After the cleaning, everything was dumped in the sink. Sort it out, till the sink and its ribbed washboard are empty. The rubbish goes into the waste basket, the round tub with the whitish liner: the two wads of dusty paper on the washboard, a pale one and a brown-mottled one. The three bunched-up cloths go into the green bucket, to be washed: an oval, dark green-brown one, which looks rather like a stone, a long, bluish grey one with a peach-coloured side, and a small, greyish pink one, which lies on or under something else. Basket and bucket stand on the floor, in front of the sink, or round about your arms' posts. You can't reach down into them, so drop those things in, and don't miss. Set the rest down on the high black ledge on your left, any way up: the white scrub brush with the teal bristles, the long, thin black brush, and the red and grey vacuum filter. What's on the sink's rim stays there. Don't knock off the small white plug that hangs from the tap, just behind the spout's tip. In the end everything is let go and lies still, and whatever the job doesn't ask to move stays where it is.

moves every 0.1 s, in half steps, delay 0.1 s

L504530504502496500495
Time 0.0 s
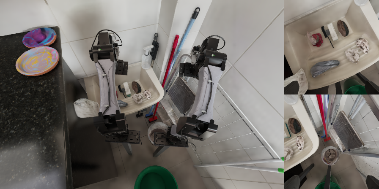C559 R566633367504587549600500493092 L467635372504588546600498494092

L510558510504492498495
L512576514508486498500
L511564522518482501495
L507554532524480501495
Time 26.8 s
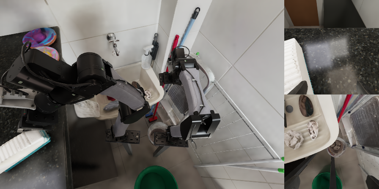C559 R541655368495593535599501512092 L418585285414547480474493596069

R441564518494496498500 L504500568496534502500
R441568520492494498500 L504500564496532504500
R441568520494494498500 L504496560496530504500
R441566518494494498500 L504496558496530504500
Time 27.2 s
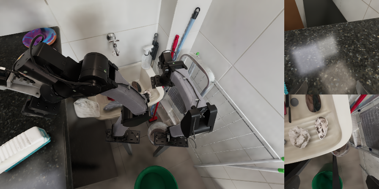C559 R531665369493595530598501519092 L417585298412547500496494600069

R439566516494494496500 L506494554496528506500
R439566518494494496500 L508494554496528506500
R439568516492494498500 L508494554496528506500
R442570514492494498500 L510494552496526506500
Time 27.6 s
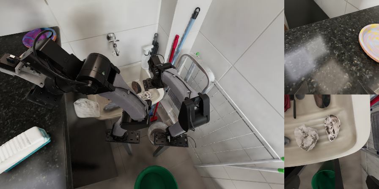C559 R520675370492596525597502526092 L417586310414547517517494598069

R440570514492494498500 L510494552496526506500
R438572510492492498500 L512496552496526506500
R436572510490492498500 L514496556496530506500
R434570510490492500500 L518498565496532504500
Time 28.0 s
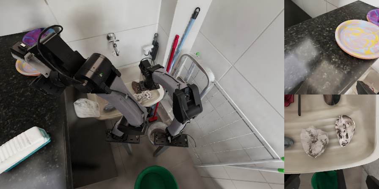C559 R510685372491598520595502531092 L420586321418547533536496593069

R446554510492494500500 L514496550496526504500
R452538512496496502500 L518498555498528504500
R453526517500496504500 L524496557498530506500
R459516517500498506500 L520496553498528504500
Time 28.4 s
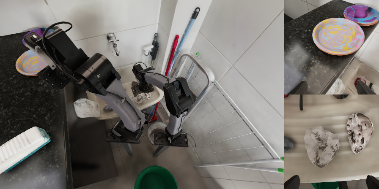C559 R503695372493599514593501536092 L424586331426547548553497585069

R472510511 L522498553498526504500
R482502507 L518500549498524502500
R488496506 L522500553500526502500
R488496506 L513498538500518502500
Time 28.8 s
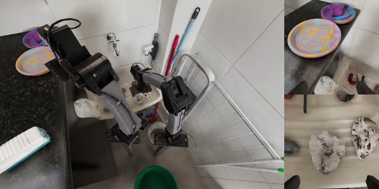C559 R500697373492599513593502537092 L429586341436548560567498574069

R488498506 L511498534500516502500
R488498506 L511498530500514502500
R490500504 L511498528502514502500
R494502500 L511496524502512502500
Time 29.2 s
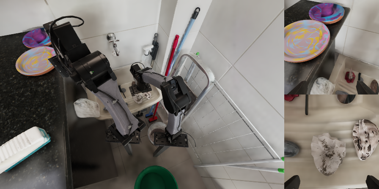C559 R499696374491599514593503536092 L432586345441548565573498568069

L509496522502510502500
L509498524502510500500
L509498522502510502500
L505498520502508500500
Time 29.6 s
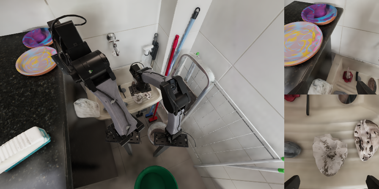C559 R499697374491599513593504536092 L433586348445548568577498564069

L503498516502506500500
L502498512
L502496510
L502494506
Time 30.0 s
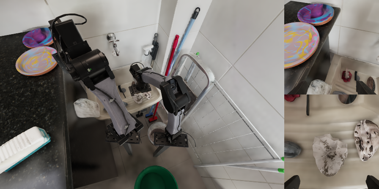C559 R499697374491599513593504536092 L434587350446549569578498562069

L502494504
L504492504
L502494504
L500496504
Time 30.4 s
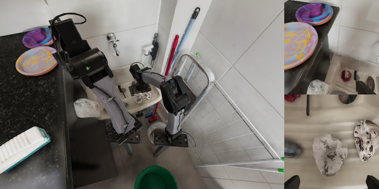C559 R499697374491599513593504536092 L434587351447550569579498562069

L500496500
hold
hold
hold
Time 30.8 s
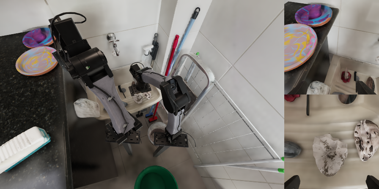C559 R499697374491599513593504536092 L433587352447549570579498561069

hold
R496530500500496498500
R492560502502494498500
R494560502502494498500
R498570498502494498500
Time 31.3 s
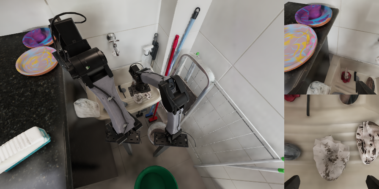C559 R497700374491599513593504537092 L433587352447549570579498561069

R498566502502494498500
R498568502502494498500
R500554500502494498500
R502546498
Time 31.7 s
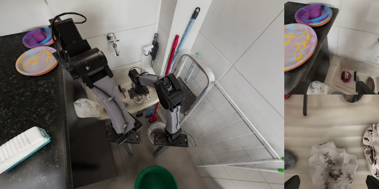C559 R496709374491599512592503538092 L434587352447549570579498561069

R504538498
R504542498
R508542492
R508538492
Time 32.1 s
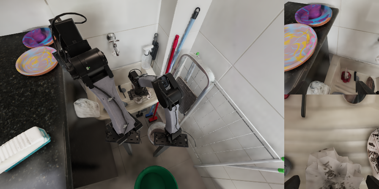C559 R496713375490599513592504538092 L434587351447549570579498561069

R508534492
R508534492
R508536492
R510532490
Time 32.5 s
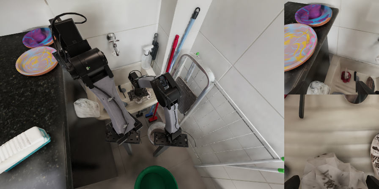C559 R495717376490599514592504539092 L434587351447549570579498561069

R510524488500496498495
R510518488500496498495
R510516488500496498494
R510514490500496498494
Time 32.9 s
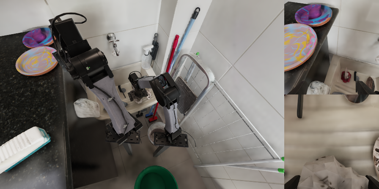C559 R495718376490599514592504539087 L434587351447549570579498561069

R510514488498496496494
R510510490498498498494
R506506496500498498494
R504504496500500498494
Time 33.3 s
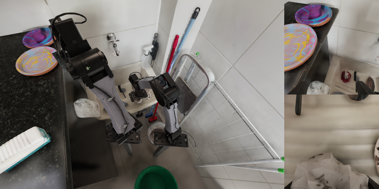C559 R496720375490599514592503540079 L434587351447549570579498561069

R504502496500500498494
R504502496498500498494
R504502496498500498494
R504502496498500498494
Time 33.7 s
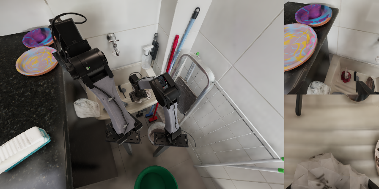C559 R496720375490599514591503540074 L434587351447549570579498561069

R504502496498500498494
R504502496498502498495
R504502496498502498507
R504502498
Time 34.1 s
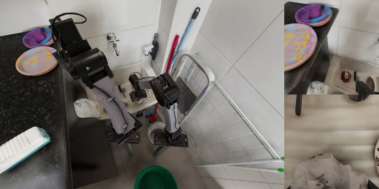C559 R496720375490599514591503540072 L434587351447549570579498561069

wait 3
R510452496
R518404493
R541366483
R555336480500504500500
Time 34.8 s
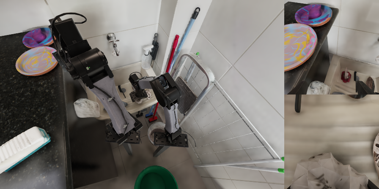C559 R497717373492599512591503540072 L434587351447549570579498561069

R540366497506504504500
R552408492504506502500
R567450478498508500500
R581462469496510498500
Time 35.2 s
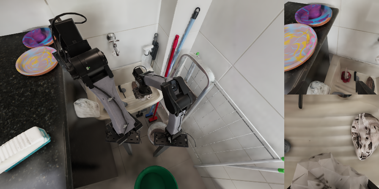C559 R504701371492599513593503537072 L434587351447549570579498561069

R589474465498512500500
R583482467500510500500
R583490469500510500500
R579494472502510502500
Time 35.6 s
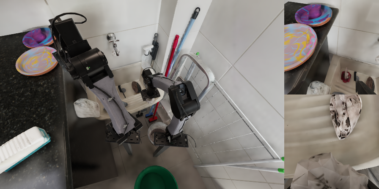C559 R518702365496600508595501530072 L434587351447549570579498561069

R579494474504510502500
R577494476506508502500
R577498480506508502500
R579504478504508500500
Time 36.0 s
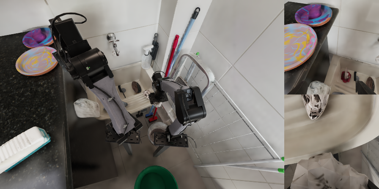C559 R532704358497600505597501522072 L434587351447549570579498561069

R579504482506508500500
R574502488508506500500
R564496498512504500500
R554492506514502498500
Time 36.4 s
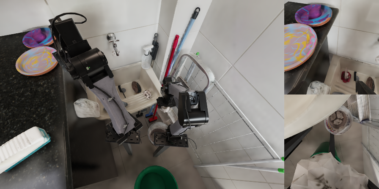C559 R545708351499600499599501514072 L434587351447549570579498561069

R544492509514500498500
R536488513516500499500
R530488515516500499500
R526486515516500499500
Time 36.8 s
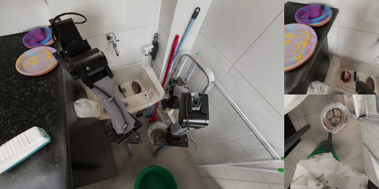C559 R552710349499600499599501512072 L434587351447549570579498561069

R523486517514500498500
R523486517514500498500
R523488517514500498500
R524488515514500498500
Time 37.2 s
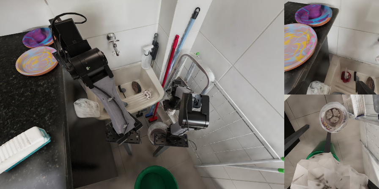C559 R555710348499600499599501511072 L434587351447549570579498561069

R522488515512500498500
R515486518514500498500
R511484520514500498500
R507484520514500498500
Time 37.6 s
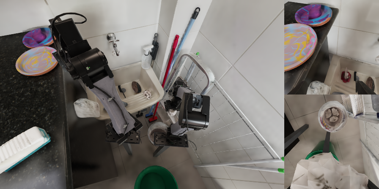C559 R557711347499600499599501510072 L434587351447549570579498561069

R507484520514500498500
R507484520514500498500
R507484520514500498500
R507484518512500498500
R504490512508500500500
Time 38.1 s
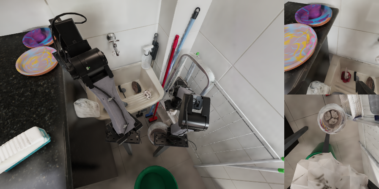C559 R557710348500600502599500510072 L434587351447549570579498561069

R502496508
R500498506
R498498504
hold
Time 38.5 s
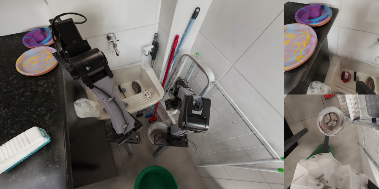C559 R558709349500600504599499510072 L434587351447549570579498561069

hold
R500498502500500500520
R500498502500500500520
R500498502500500500512
hold
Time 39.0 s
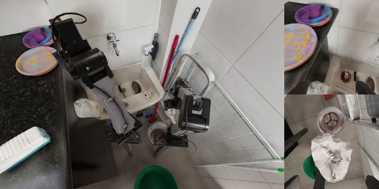C559 R558709349500600504599499510091 L434587351447549570579498561069

hold
hold
hold
hold
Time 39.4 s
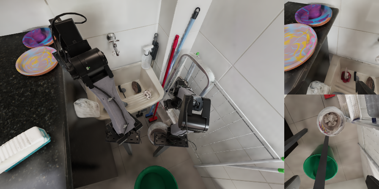C559 R558709349500600504599499510091 L434587351447549570579498561069

hold
hold
hold
hold
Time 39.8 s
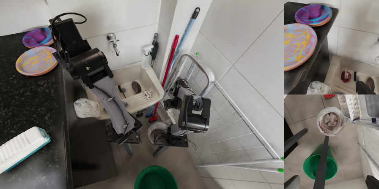C559 R558709349500600505599499510091 L434587351447549570579498561069

hold
hold
hold
R477498519502496500500
R455494541504494502500
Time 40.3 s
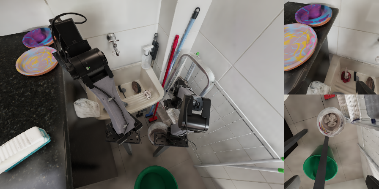C559 R558709350500600505599499510091 L434587351447549570579498561069

R438492556504492502500
R432496560502494502500
R432498556502496504500
R432498556502498504500
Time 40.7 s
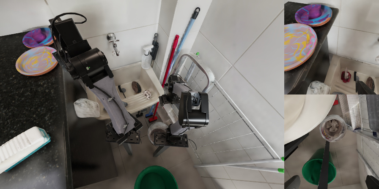C559 R549706359500600509598499519091 L434587351447549570579498561069

R434498556502498504495
R432500556502498504495
R432502554500496502500
R430502554500496502500
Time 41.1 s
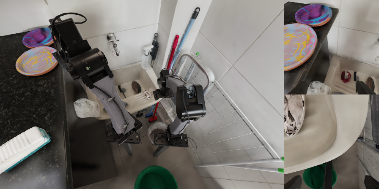C559 R538703369498599513597499523087 L434587351447549570579498561069

R432504554500496502500
R436504548498496502500
R457510527
R463512519494500500495
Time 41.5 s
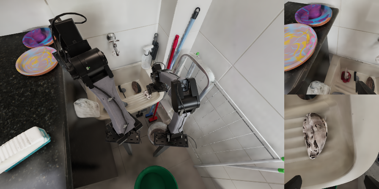C559 R527701381495598517596500528087 L434587351447549570579498561069

R468514511492500500495
R466514513492498498500
R470516509492498498500
R478518501490498498500
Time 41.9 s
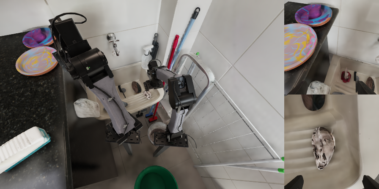C559 R522700386494598519595500530083 L434587351447549570579498561069

R482520495490500498500
R484520495490500498500
R484520493490500498500
R484520495490500498500
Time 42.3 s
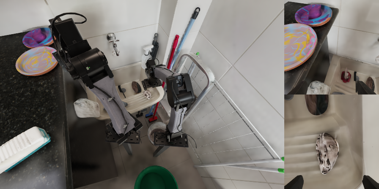C559 R519699389493598520595500532083 L434587351447549570579498561069

R484520495490500498500
R486522494490500498500
R490522490490500498500
R494524486488500498500
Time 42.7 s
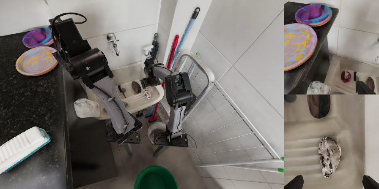C559 R517699391493598521595500532083 L434587351447549570579498561069

R497524484488500498500
R497524484488500496500
R497524484490502496500
R497524484490502498500
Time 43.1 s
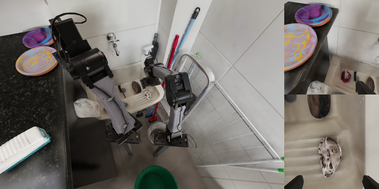C559 R517699391493598520595500532083 L434587351447549570579498561069

R496520486490502498500
R500514490494500498500
R500506494
R500500498
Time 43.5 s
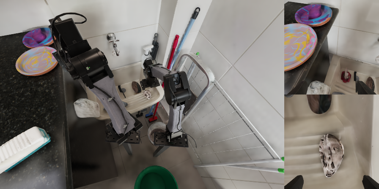C559 R517702389494599516595500532083 L434587351447549570579498561069

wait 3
R500530502500502500500
R498560502
R498562502
R496574502500502502500
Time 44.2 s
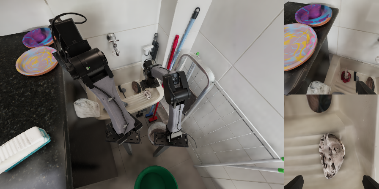C559 R517705388495599514595501532083 L434587351447549570579498561069

R494568510504502502500
R491564516508502504500
R494550514508502502500
R494542512508502502500
